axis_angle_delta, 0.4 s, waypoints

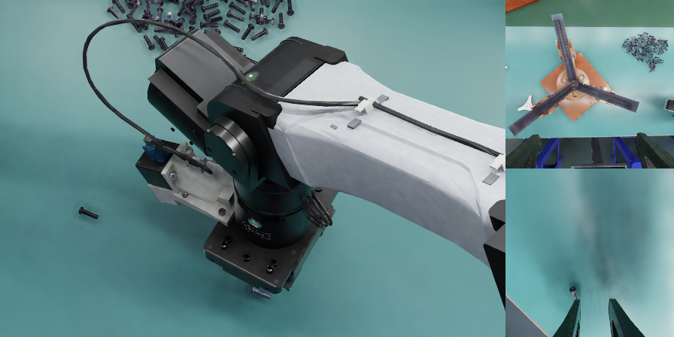R 238 4 28, 0 -1 -100, 94 -35 0, 28. L 272 350 316, 48 -2 -88, 0 -100 2, 92. Camera -95 -25 836, 45 6 -89, 16 -99 1

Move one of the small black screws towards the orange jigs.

right position: -1.9 1.0 -0.3; rotation: 0.01 0.03 1.00 8.3; gripper: 2.8
left position: 0.0 0.0 0.0
